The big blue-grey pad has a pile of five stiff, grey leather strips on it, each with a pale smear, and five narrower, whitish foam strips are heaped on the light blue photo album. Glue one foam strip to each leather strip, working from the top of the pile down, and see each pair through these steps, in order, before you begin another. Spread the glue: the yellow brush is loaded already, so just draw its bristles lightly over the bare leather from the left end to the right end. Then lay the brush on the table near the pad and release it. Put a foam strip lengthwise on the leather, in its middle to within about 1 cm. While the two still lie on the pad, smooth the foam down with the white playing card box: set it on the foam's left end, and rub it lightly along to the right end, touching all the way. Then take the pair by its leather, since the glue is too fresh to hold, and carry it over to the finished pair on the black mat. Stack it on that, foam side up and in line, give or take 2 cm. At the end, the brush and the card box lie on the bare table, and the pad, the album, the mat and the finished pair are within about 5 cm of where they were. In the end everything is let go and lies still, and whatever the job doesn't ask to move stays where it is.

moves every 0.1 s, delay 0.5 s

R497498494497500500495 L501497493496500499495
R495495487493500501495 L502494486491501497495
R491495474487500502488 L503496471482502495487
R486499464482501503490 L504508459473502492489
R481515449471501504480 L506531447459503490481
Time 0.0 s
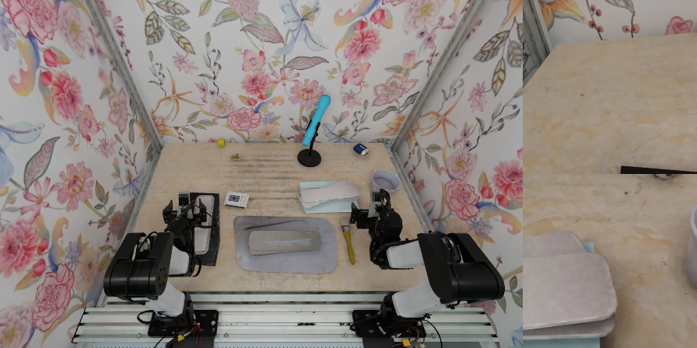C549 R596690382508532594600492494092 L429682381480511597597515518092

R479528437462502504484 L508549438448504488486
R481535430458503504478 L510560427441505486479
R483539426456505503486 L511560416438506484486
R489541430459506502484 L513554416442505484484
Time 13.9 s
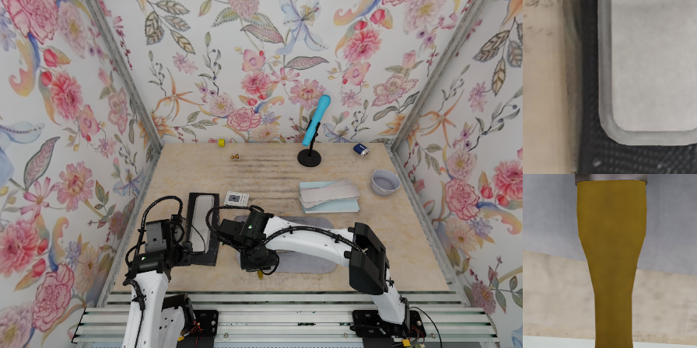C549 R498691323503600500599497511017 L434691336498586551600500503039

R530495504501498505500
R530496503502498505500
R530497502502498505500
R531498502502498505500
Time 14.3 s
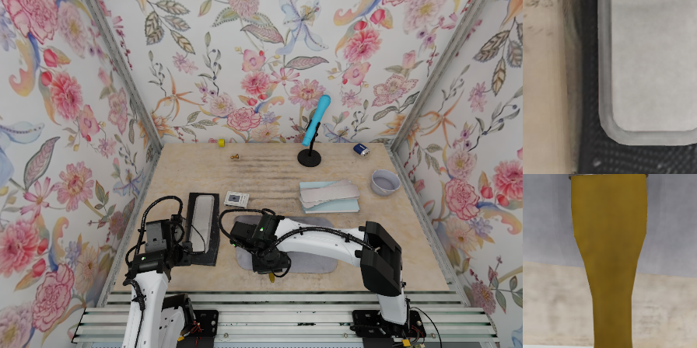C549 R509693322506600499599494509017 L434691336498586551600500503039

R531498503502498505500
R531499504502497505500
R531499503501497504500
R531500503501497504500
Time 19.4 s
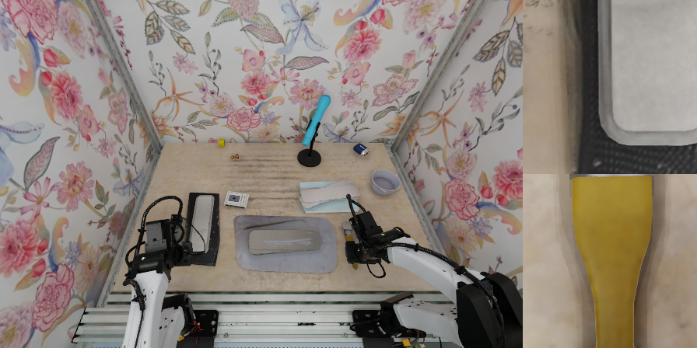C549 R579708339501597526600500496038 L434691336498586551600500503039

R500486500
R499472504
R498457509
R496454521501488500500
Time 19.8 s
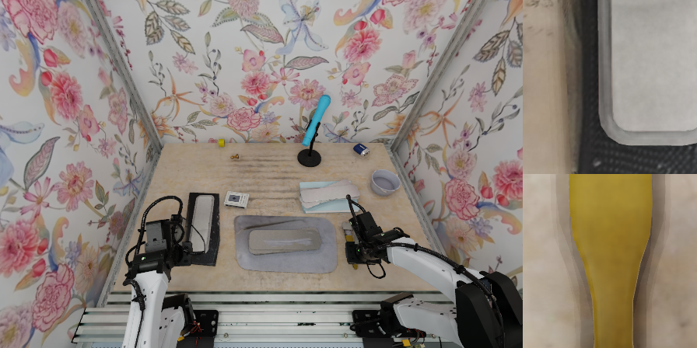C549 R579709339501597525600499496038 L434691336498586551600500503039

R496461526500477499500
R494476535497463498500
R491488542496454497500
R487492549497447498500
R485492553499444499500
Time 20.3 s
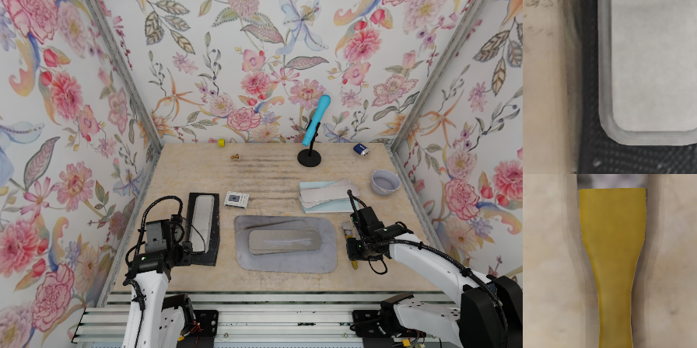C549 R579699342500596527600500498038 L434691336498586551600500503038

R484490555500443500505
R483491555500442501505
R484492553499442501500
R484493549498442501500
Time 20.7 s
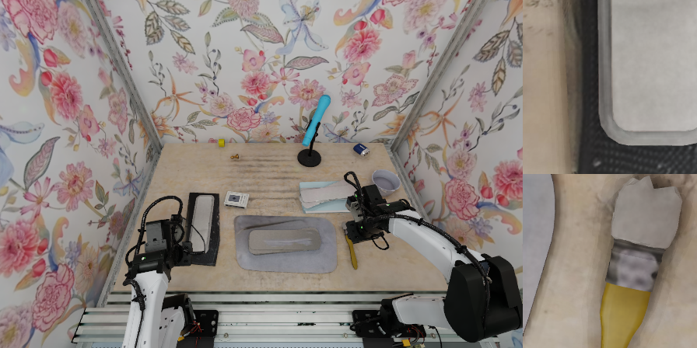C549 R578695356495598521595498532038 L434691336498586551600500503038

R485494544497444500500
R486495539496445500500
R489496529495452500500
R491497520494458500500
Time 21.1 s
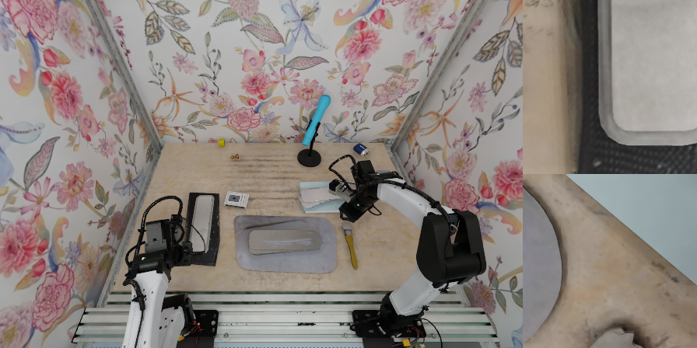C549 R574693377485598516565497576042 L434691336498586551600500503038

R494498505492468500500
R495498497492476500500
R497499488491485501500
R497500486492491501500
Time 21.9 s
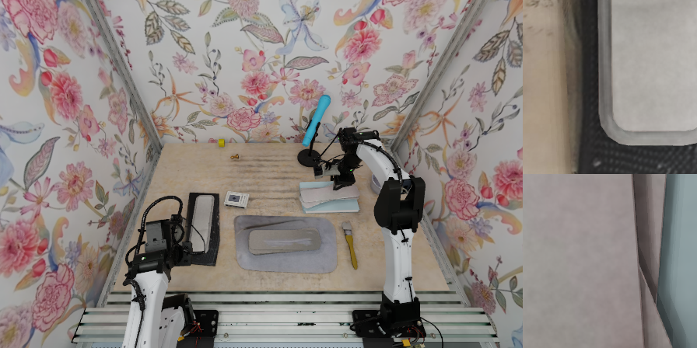C549 R569692404481598503492495600042 L434691336498586551600500503038

R497501493496500501500
R498501496497500501500
R498500498
hold
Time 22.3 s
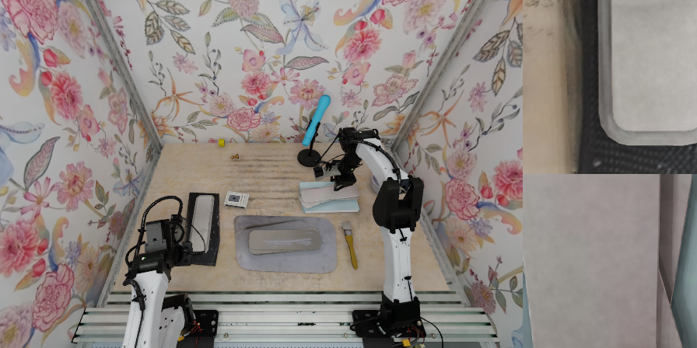C549 R569692402481598500489498599042 L434691336498586551600500503038

hold
hold
hold
R500502501
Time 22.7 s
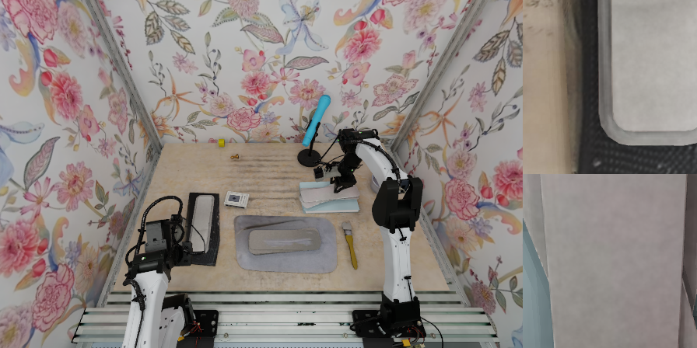C549 R568692400480598496488502599042 L434691336498586551600500503038

R500506502
R500507502
R500510502
R500513501500499500500
R500514501
R500514501
R500514502
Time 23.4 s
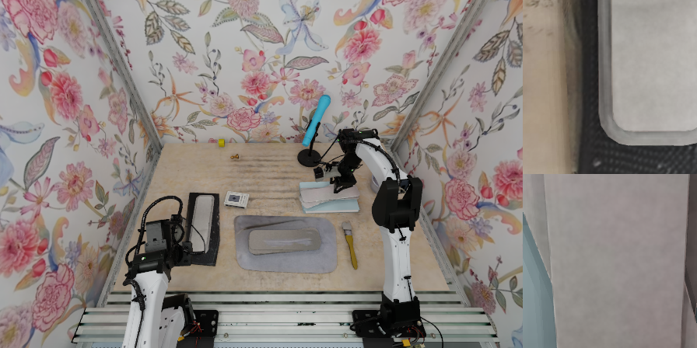C549 R568692400479598496488502599042 L434691336498586551600500503038

R500514501
R500514501
R500515501
R500513501
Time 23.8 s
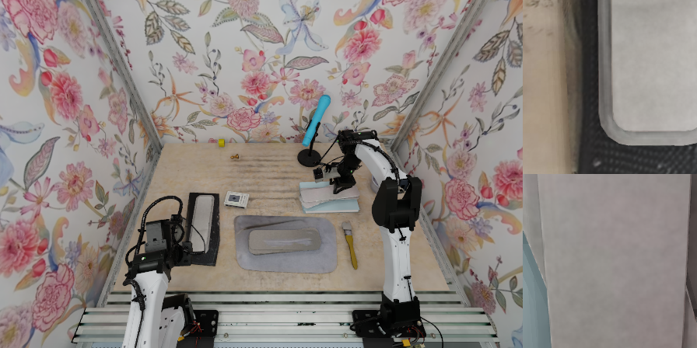C549 R568694400479598496488502599042 L434691336498586551600500503038

R500513501
R500513501
R500515500
R500515500
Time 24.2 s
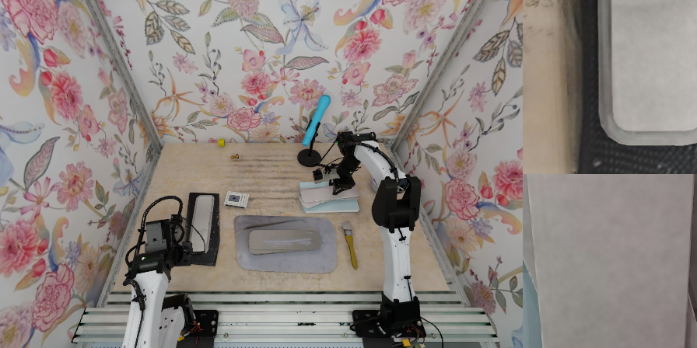C549 R568696400479598496488502599042 L434691336498586551600500503038

R500514501
R500514501
R500512501
R500511500
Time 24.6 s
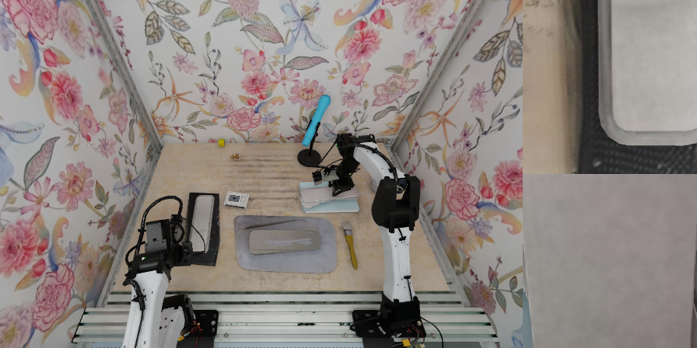C549 R568699400479598496488502599042 L434691336498586551600500503038

R500509500
R500509500
R500500500
hold
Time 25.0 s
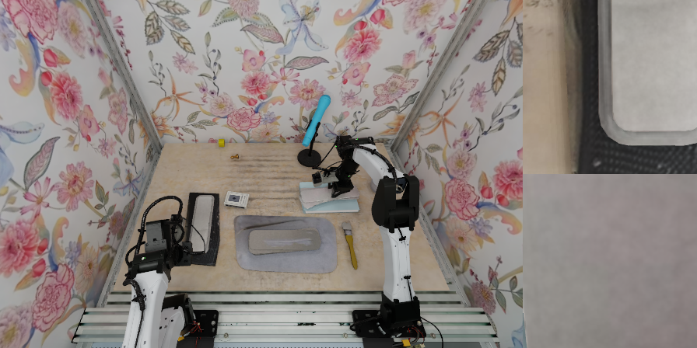C549 R568701400479598496488502599042 L434691336498586551600500503038

R500499500
hold
R500491500
R501483500
R501479500
R501480498
R501488495
R501494494
R501496496499499499537
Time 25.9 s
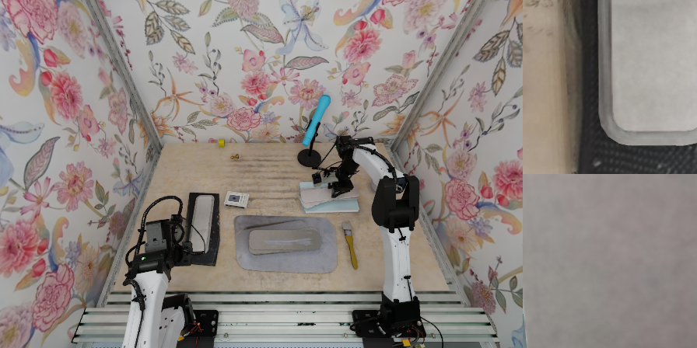C549 R568699401479598496488501599042 L434691336498586551600500503038

R501496498500499500537
R501497499500499500520
R501497499
R501497499
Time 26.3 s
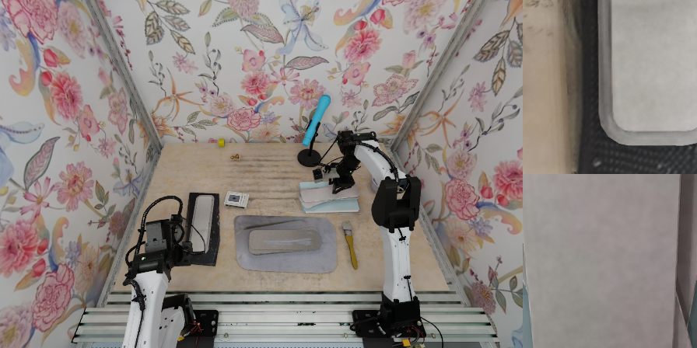C549 R568695401479598497488501599042 L434691336498586551600500503038

R501497500
R500504500
R500511500
R500516500
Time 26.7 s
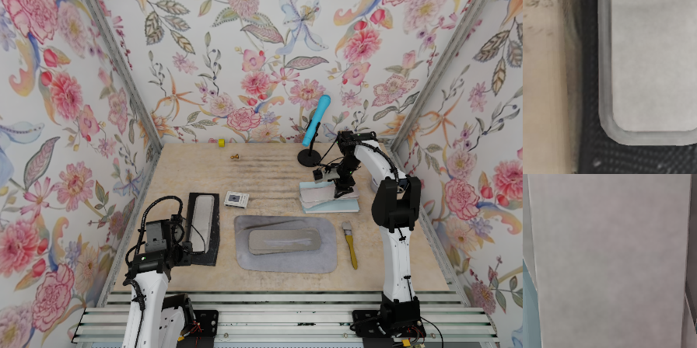C549 R568695401479598496487501599079 L434691336498586551600500503038

R500518501
R500512503
R500507504
R500504503
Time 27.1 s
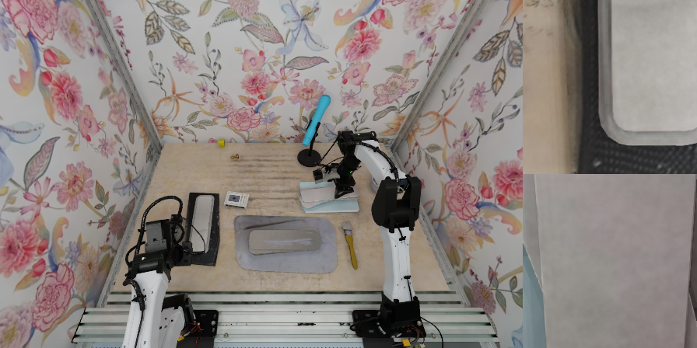C549 R568695400479598495487502599079 L434691336498586551600500503038

R500502502
R500502501
hold
hold
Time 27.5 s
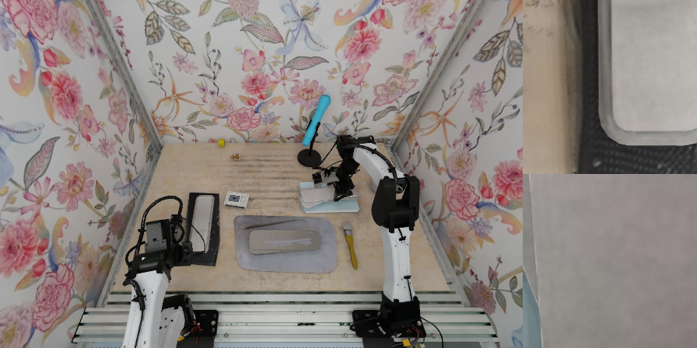C549 R568699400479598495487503599079 L434691336498586551600500503038

R500498501
R500497501
R500497500
R500497500
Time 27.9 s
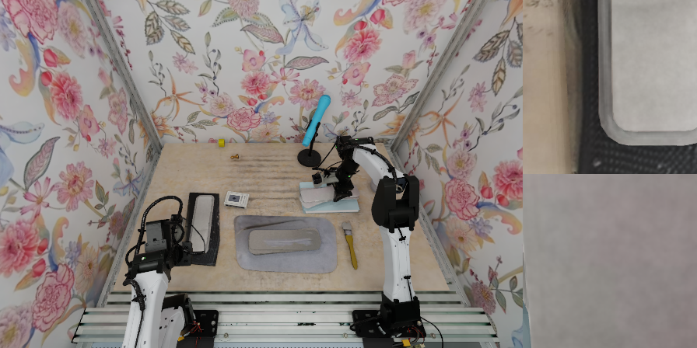C549 R568701400479598495487502599079 L434691336498586551600500503038

R500497500
R500497500
R500497500
R500497500
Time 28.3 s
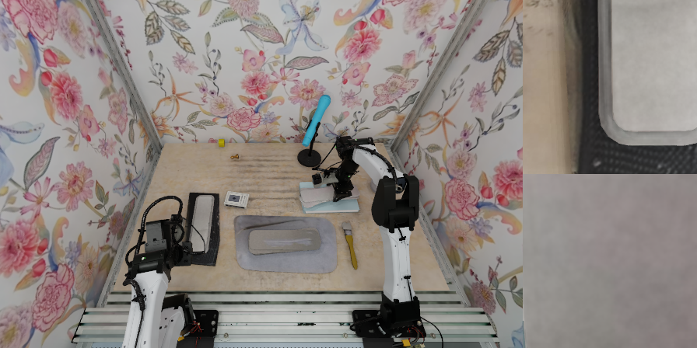C549 R568701400479598496487502599079 L434691336498586551600500503038

R500497500
R500497500
R500497500
R500498500
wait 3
R500500500500500500473
R500500500500500500473
R500500500500500500485
hold
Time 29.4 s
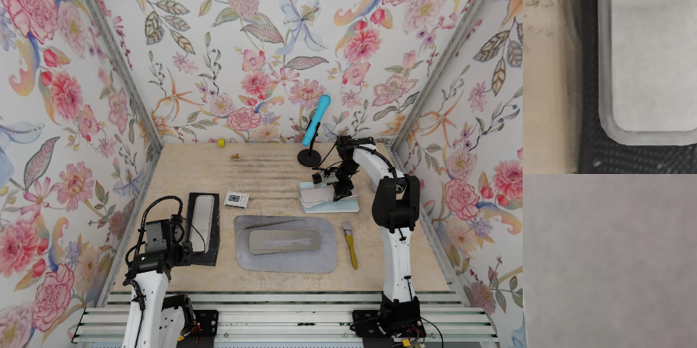C549 R568700400479598496487501599079 L434691336498586551600500503038

hold
hold
R500500500500500500506
hold
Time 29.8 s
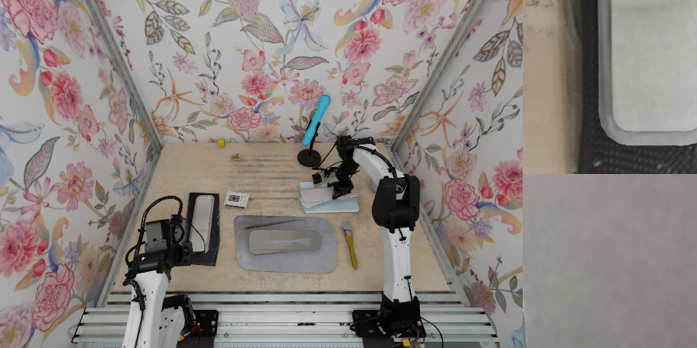C549 R568700400479598496487501599057 L434691336498586551600500503038

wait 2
R500492500
R501484500
R496469495
R491457492
R475461474499502500500
R462470460499504500500
R447485445497505499500
R440496446499506500500
R440507452501509500500
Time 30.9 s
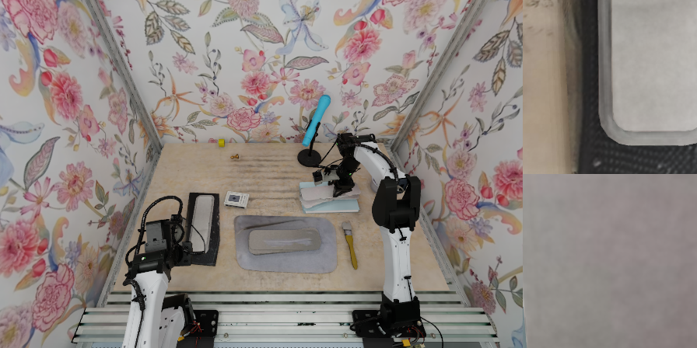C549 R568694400479598497487500599057 L434691336498586551600500503038

R443512456502511500500
R443514459503512500500
R442515461504512500500
R447516466504512500500
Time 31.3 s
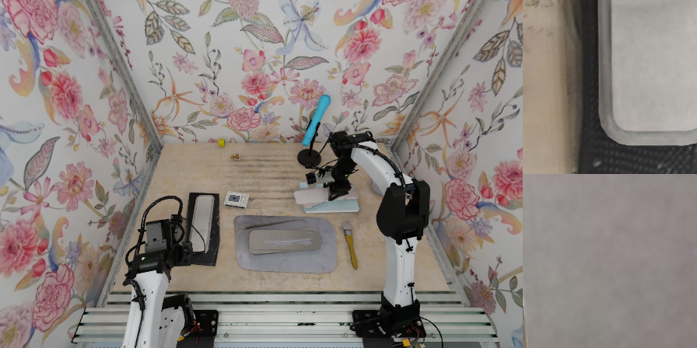C549 R554685383480598494487503599057 L434691336498586551600500503038

R452516470504512500500
R465522482504511501500
R474528491504510501500
R486527502504508501500
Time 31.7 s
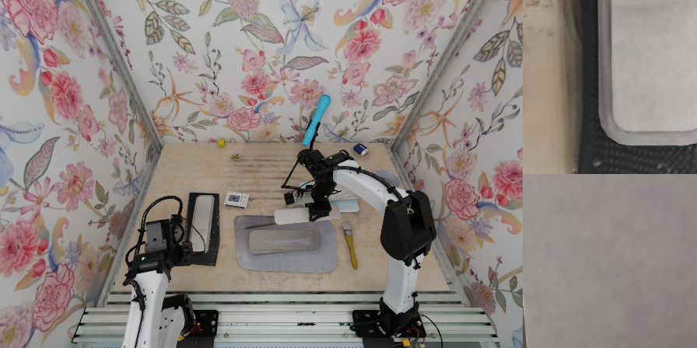C549 R535688365480598494491504599057 L434691336498586551600500503038

R491523508504506501500
R493516510504504501500
R494513509503503500500
R496511507502502499500
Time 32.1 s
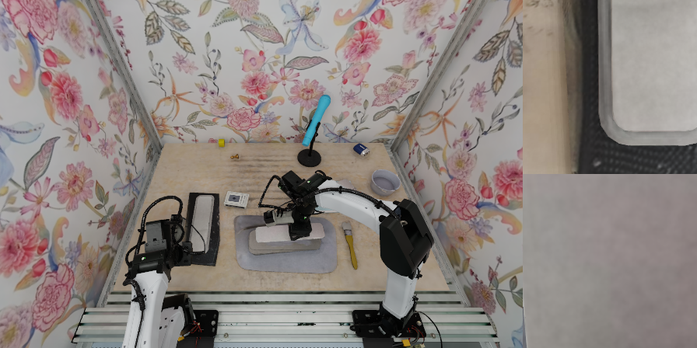C549 R522694352481598495495504600057 L434691336498586551600500503038

R497510506502502498500
R498511505
R499511505
R499510504
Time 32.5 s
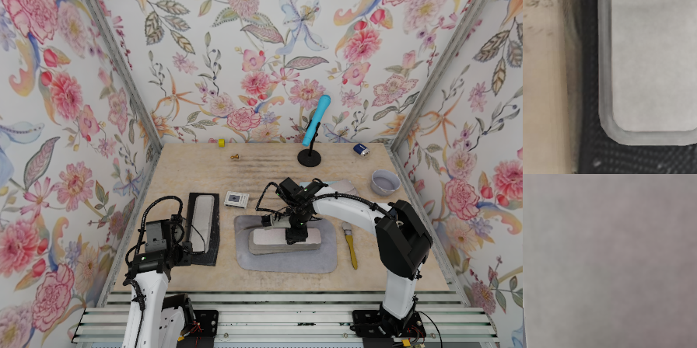C549 R521698353479598498500502600057 L434691336498586551600500503038

R499509501
R500507500
R500503499
hold
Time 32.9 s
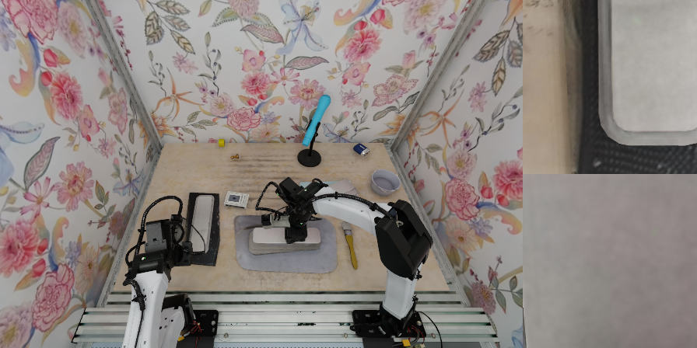C549 R521698354479598500501501600057 L434691336498586551600500503038

hold
hold
hold
R499505498
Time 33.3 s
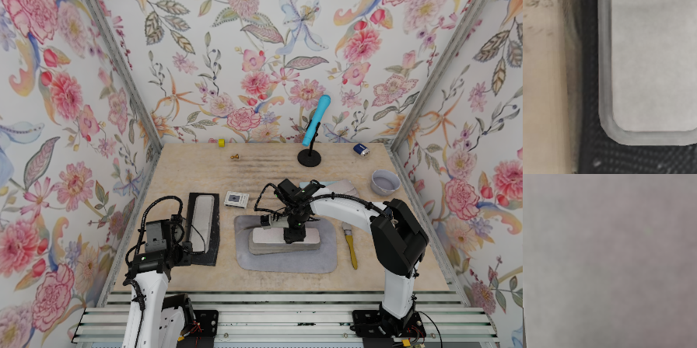C549 R520700355480598500502500600057 L434691336498586551600500503038

R498510497500499500500
R497513497
R497514498
R498509501
R498504502
R498500503
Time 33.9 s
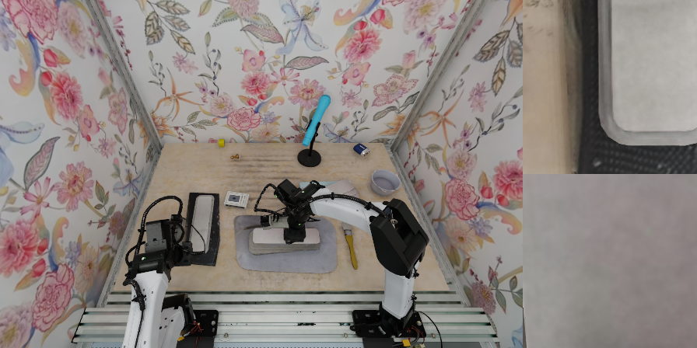C549 R521701354481598500502501600057 L434691336498586551600500503038

R498500502
hold
hold
R499500501500500501517
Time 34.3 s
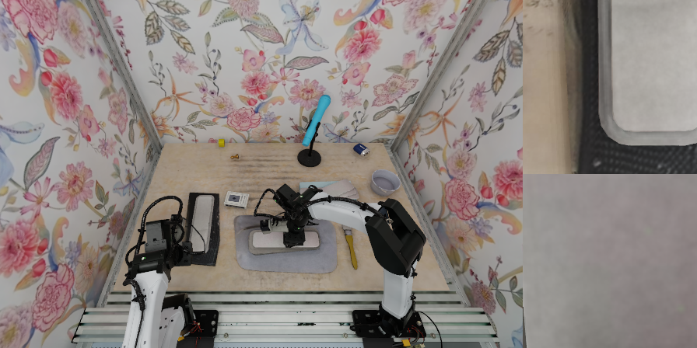C549 R520705353481598499501501600057 L434691336498586551600500503038

R500500501500500501517
R500500501500500500511
hold
hold
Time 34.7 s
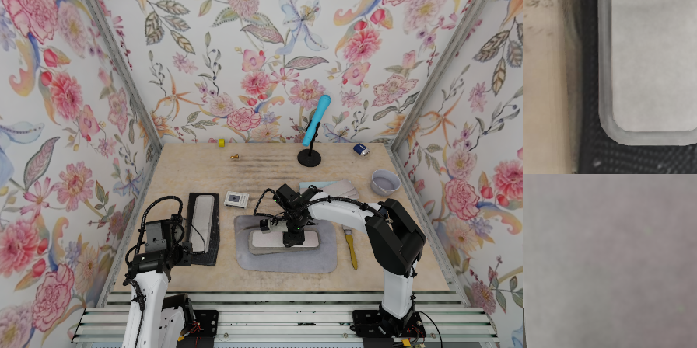C549 R520705354481598500501501600057 L434691336498586551600500503038

hold
hold
hold
R499492500
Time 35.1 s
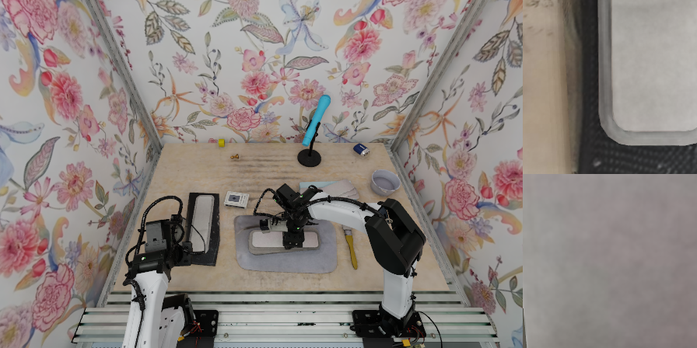C549 R520705354480598500501500600072 L434691336498586551600500503038

R499485500
R497470503
R495457506
R482457519501501509500
R472464529501503516500
R459482541500505523506
R450497551499506528507
R442504558500507531507
R435501561502507534500
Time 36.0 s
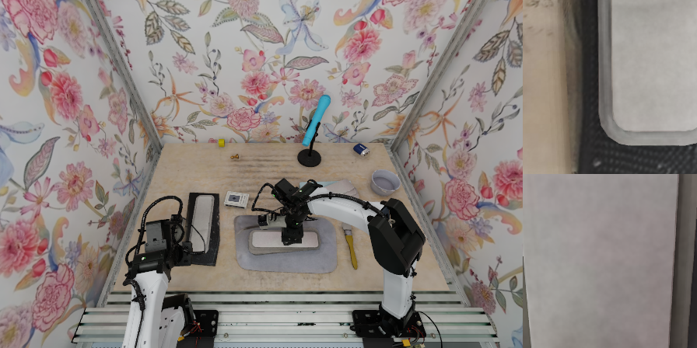C549 R517696357478598502501498600072 L434691336498586551600500503038

R434492561504506535505
R435486560505506535500
R444483552505505532500
R453482545504504528500
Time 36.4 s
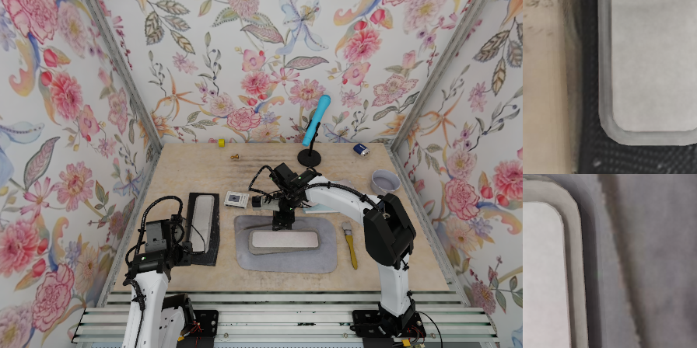C549 R505696371459591503508500600080 L434691336498586551600500503038

R465482533504503522500
R473481526503502518500
R482481517503501513500
R487482512503500509500
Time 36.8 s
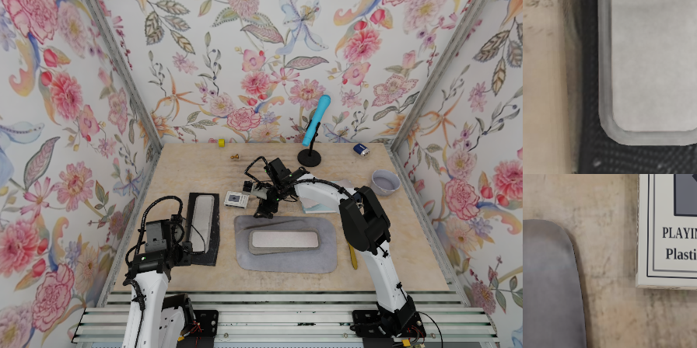C549 R488699388436576510516501599084 L434691336498586551600500503038

R492484509503500507500
R494486508503500506500
R495489507502500505500
R496490506502500504500
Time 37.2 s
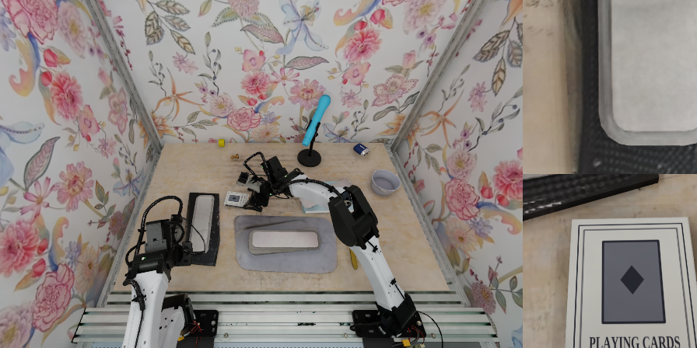C549 R481699396426566513519502598084 L434691336498586551600500503038

R496491506502499504500
R497493504502500503500
R499497503
hold
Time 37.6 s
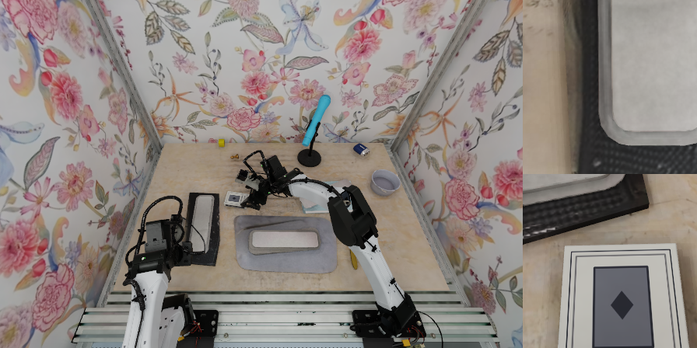C549 R480697396424564513519502598084 L434691336498586551600500503038

R501502499
R501502499
R501502498
R501502498
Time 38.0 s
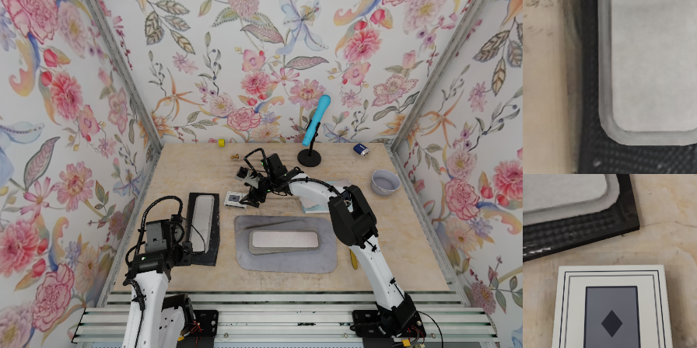C549 R479695398422561515519501598084 L434691336498586551600500503038

R501502498
R501502499
R501502499
R501502499
R501502499
R501502499
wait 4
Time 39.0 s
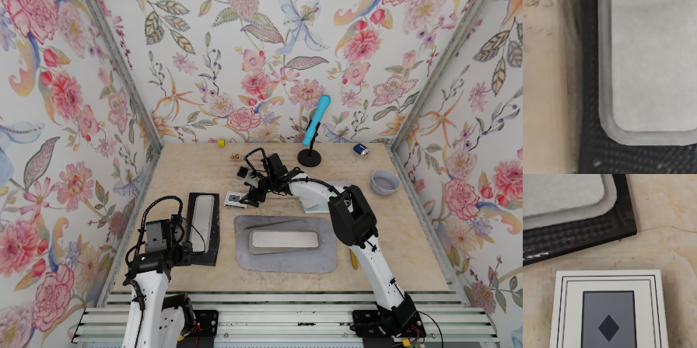C549 R478695398422560515519501598084 L434691336498586551600500503038

R494502501
R487506502500499499500
R474513504
R464518507
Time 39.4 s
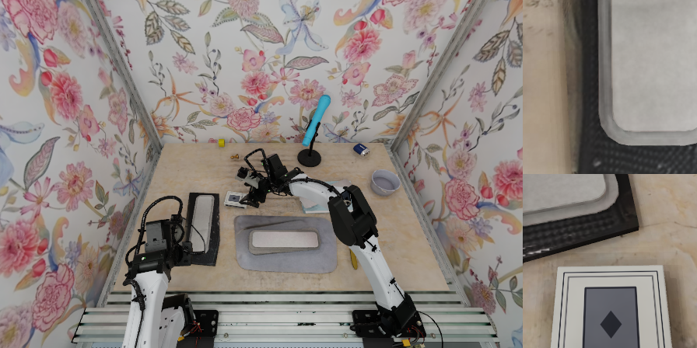C549 R479695398422561515519501598084 L434691336498586551600500503038

R463525503
R466528499
R478525499
R488519503
R494509503
R496500504
